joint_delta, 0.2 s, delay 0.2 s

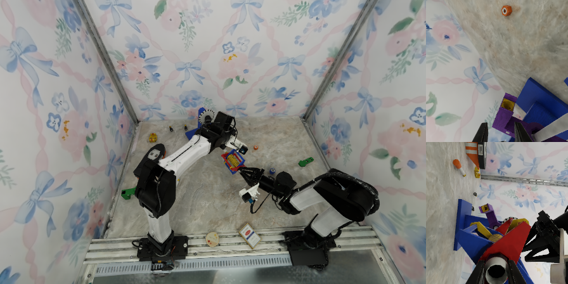R joints 38 93 13 78 -15 -95, 265 -42 151, 59 80 -4, -4 7 100, 21. L joints -37 104 89 -27 -3 99, 418 3 222, 62 -42 -66, -43 52 -73, 24. Camera -123 113 859, 62 -3 -78, -5 -100 1

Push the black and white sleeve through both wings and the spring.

R516490517455531465479 L500500500500500500499
